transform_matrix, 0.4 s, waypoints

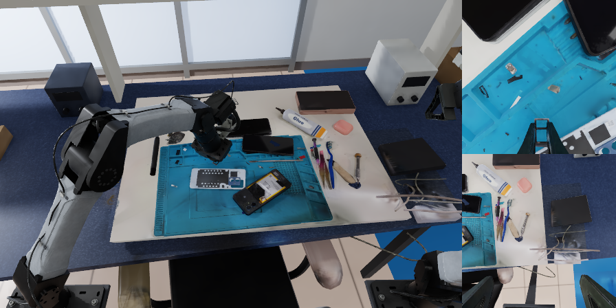R 275 -438 310, 45 2 -89, 2 -100 -2, 92. L 398 51 26, 22 -18 -96, -55 -84 3, 13. Camera -157 19 710, 64 -1 -77, -1 -100 0
right matrix: 0.891 0.020 0.453 0.275 0.011 -1.000 0.023 -0.438 0.453 -0.015 -0.891 0.310; gripper: 0.092
left matrix: 0.807 -0.548 0.219 0.398 -0.518 -0.836 -0.181 0.051 0.282 0.032 -0.959 0.026; gripper: 0.013

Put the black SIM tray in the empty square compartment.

right matrix: 0.891 0.020 0.453 0.275 0.011 -1.000 0.023 -0.438 0.454 -0.015 -0.891 0.310
left matrix: 0.931 -0.155 0.331 0.426 -0.126 -0.986 -0.108 0.072 0.343 0.059 -0.937 0.058; gripper: 0.008
